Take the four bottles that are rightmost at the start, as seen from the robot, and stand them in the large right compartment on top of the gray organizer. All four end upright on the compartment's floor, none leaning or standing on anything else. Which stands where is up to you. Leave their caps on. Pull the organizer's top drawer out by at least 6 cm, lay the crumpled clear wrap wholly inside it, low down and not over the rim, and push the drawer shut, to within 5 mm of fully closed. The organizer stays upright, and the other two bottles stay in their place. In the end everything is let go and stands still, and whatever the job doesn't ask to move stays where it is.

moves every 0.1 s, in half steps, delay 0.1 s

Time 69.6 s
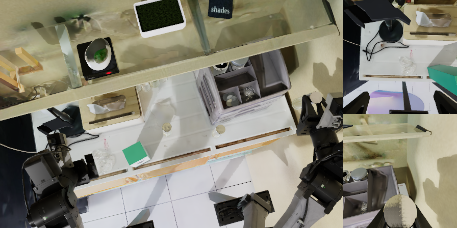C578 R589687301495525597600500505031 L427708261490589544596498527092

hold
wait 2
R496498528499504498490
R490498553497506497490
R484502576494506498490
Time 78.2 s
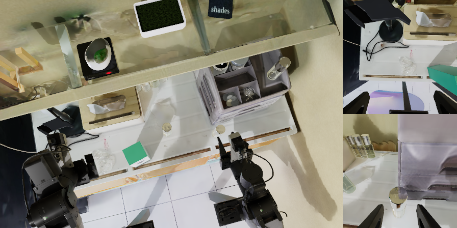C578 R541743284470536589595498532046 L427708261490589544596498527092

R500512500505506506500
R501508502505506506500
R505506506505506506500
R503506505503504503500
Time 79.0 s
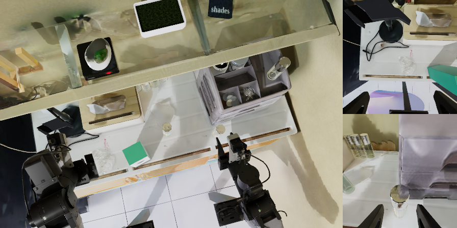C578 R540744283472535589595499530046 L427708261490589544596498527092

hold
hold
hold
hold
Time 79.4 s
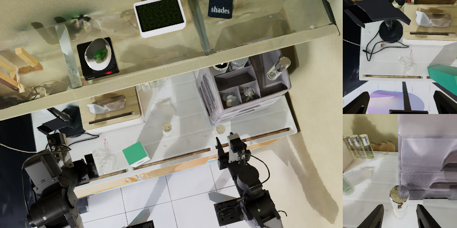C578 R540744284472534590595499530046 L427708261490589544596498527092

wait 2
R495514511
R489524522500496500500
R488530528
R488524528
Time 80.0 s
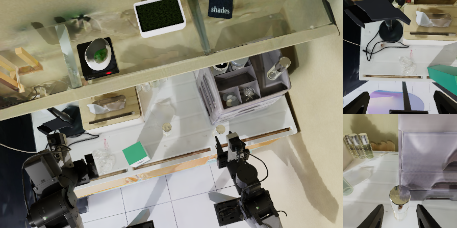C578 R540747285472535590595499530046 L427708261490589544596498527092

R488506526504494501500
R489498522506494502500
R490496518506494502500
R492502514506496502500
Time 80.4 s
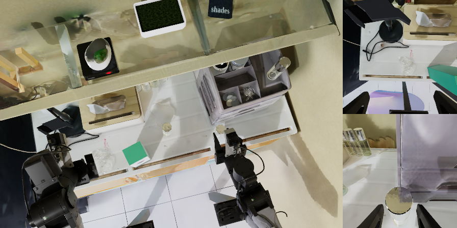C578 R539751289472535589596500530046 L427708261490589544596498527092

R494506515504498499500
R497510516
R498506514502500499500
R499500510
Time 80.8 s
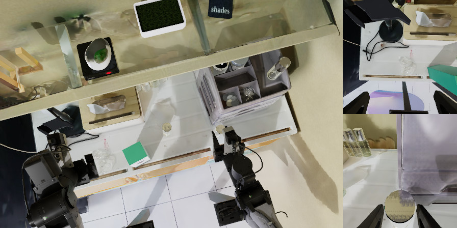C578 R538752290472535590595500530046 L427708261490589544596498527092

R500496508
R499496504
hold
hold
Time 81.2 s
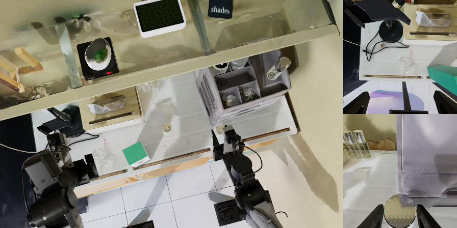C578 R538752291472533590596501530046 L427708261490589544596498527092

hold
hold
hold
hold
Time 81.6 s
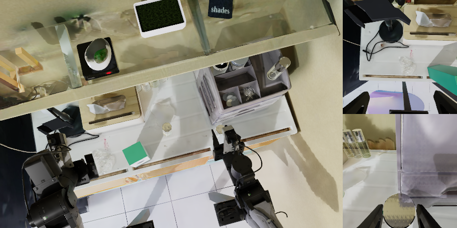C578 R538752291472533590596500530046 L427708261490589544596498527092

hold
R500500500500500500473
R500500500500500500473
R500500500500500500486
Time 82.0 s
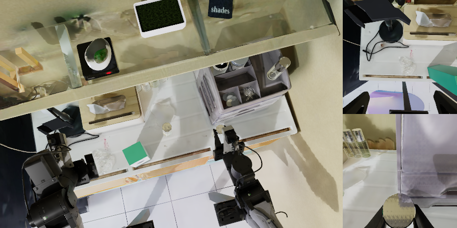C578 R538752291472533590596499530033 L427708261490589544596498527092

R500500500500500500489
R500500500500500500489
R500500500500500500489
R503456497502500501490
R506412493505502504490
R522388488
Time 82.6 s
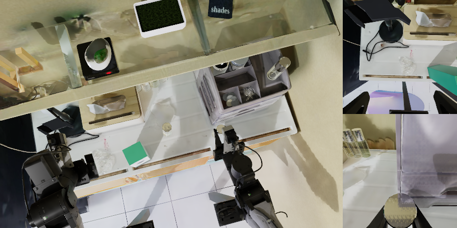C578 R538751291473534590596499529031 L427708261490589544596498527092

R536370485506502502490
R558386482499502498490
R566406476491500495490
R563412477489496495490
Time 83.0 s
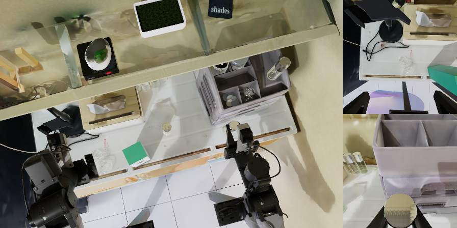C578 R547730291478528594597499523031 L427708261490589544596498527092

R552410480488492497490
R538406490490488499490
R532402499490488499490
R529404509491488502490
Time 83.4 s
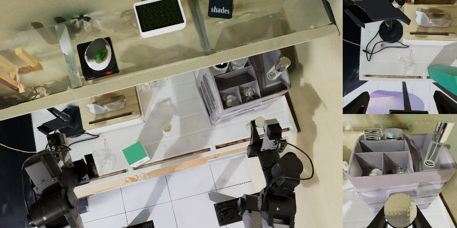C578 R562714291487531594599497515031 L427708261490589544596498527092

R527404514493490502490
R532406520493492502490
R534406520493494504490
R533408514495494503490
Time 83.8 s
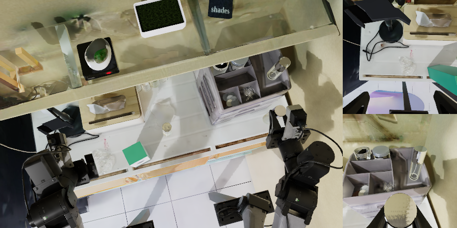C578 R572699296488535593599498513031 L427708261490589544596498527092

R529414509497492503490
R506444495499490504490
R486468490499490504490
R475492486497490503490
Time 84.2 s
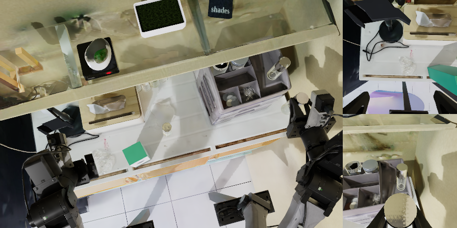C578 R580688299490536593599498512031 L427708261490589544596498527092

R479492487499492504490
R480486490501492502490
R482484490501492502490
R484484491502494501490
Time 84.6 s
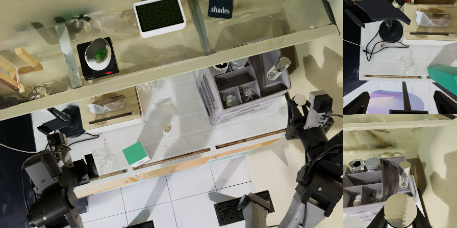C578 R579689299487538592599500514031 L427708261490589544596498527092

R489488495
R494496498
hold
hold
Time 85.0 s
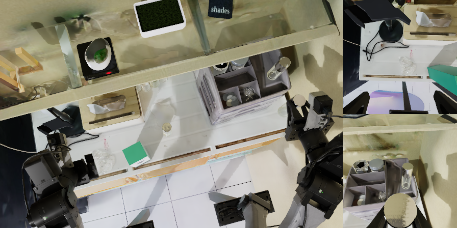C578 R578687298486537592599500515031 L427708261490589544596498527092

hold
hold
R495508525502496501490
R490518553504494501490
R493522558504496501490
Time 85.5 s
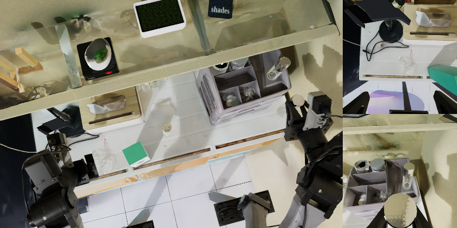C578 R576687299483537591598500518031 L427708261490589544596498527092

R501526575505496504490
R502528584505498504490
R498528591505498504490
R496534591503500503490
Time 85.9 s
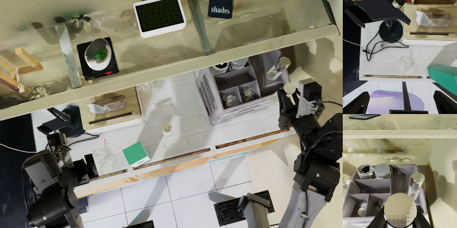C578 R572689308476535591597499526031 L427708261490589544596498527092

R499538581499504502490
R503542576498508501490
R504530572500510500490
R506516573502512499490
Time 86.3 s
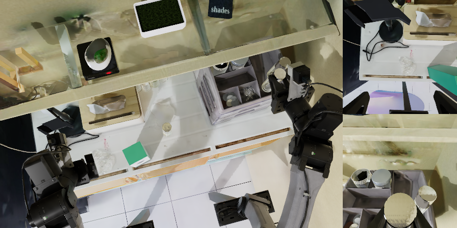C578 R568693319472535589595500530031 L427708261490589544596498527092

R511508555504512499490
R511512539506512500490
R511514526510512501490
R506522521510512503490
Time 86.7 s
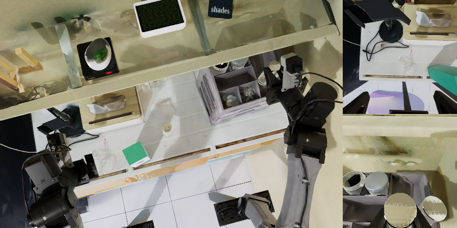C578 R567696326472536589595499530031 L427708261490589544596498527092

R506536516505510504490
R507528512505510504490
R507512511510510503490
R506508508508508502490
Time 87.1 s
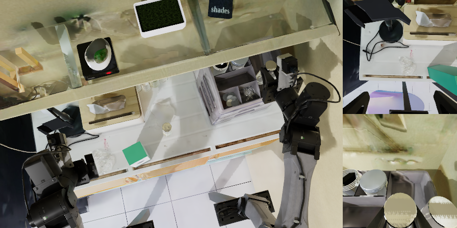C578 R566701328473536589596499529031 L427708261490589544596498527092

R505510506504506501490
R503514503
R503516503501504502490
R503516503
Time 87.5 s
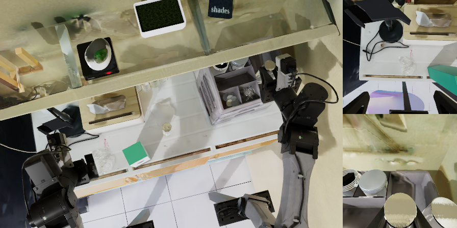C578 R565702328472535590595499530031 L427708261490589544596498527092

R506510502501506502490
R506510502501506502490
R506510502501506502490
R506508502501506502490
R506506502
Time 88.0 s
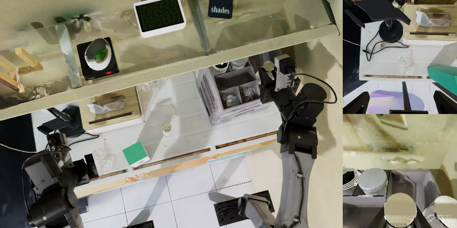C578 R565704328472535590596500530031 L427708261490589544596498527092

R506500502
R504500501
R504500501
hold
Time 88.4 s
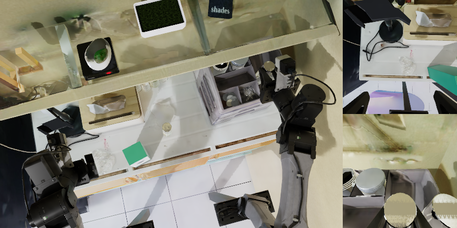C578 R566704328474534590596500528031 L427708261490589544596498527092

hold
hold
hold
R500500500501500498514
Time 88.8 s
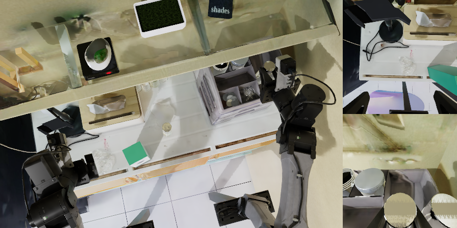C578 R566704328474534590596500527031 L427708261490589544596498527092

R500500500501500498509
R500502500500500500506
R500506500
R500512500
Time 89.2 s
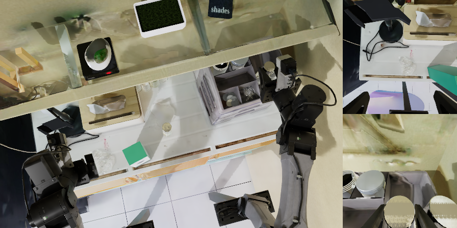C578 R566703328475532591596499527040 L427708261490589544596498527092

R500512500
R500512500
R504510472494496500500
R510510445493494502500
R500510416493492502500
R487508402496492501500
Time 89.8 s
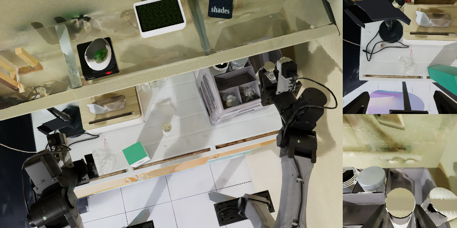C578 R567704325475533591596501527040 L427708261490589544596498527092

R477510429496490501500
R462522439494488500500
R453536447492490500500
R443546439490490499500
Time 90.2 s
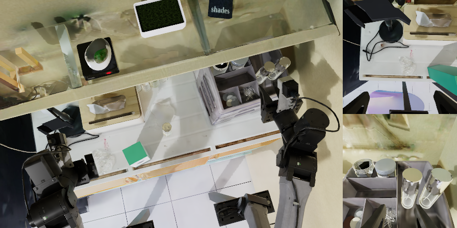C578 R564703313473532591596500529040 L427708261490589544596498527092

R438538436492492500500
R444532435494496500500
R451536440492498500500
R452544444491498502500
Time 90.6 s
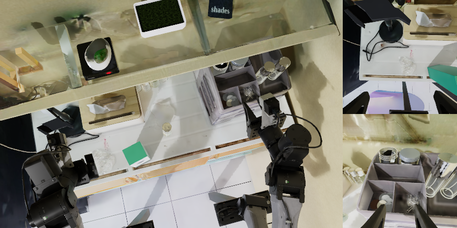C578 R553707303466532589593499536040 L427708261490589544596498527092

R453548447489496501500
R455552449489496501500
R450552456494488500506
R446556463496480501506
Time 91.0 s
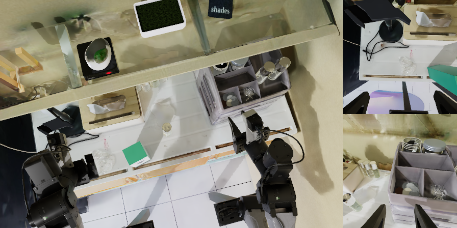C578 R542712293460533586590499543041 L427708261490589544596498527092

R455548474498480501500
R450540487501482502500
R441536495506484502500
R440534499506488502500
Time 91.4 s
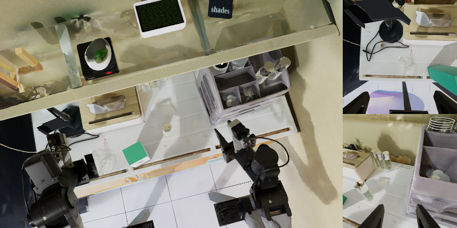C578 R533723288450536579584500554045 L427708261490589544596498527092

R442532506507496504500
R444526513509502505500
R450522514509506505500
R449526518505510504500
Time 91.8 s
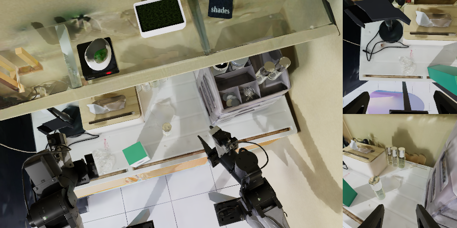C578 R520731285442535573578500562045 L427708261490589544596498527092

R446524520507512504500
R453518519507512506500
R454518520508514507500
R458516521508516507500
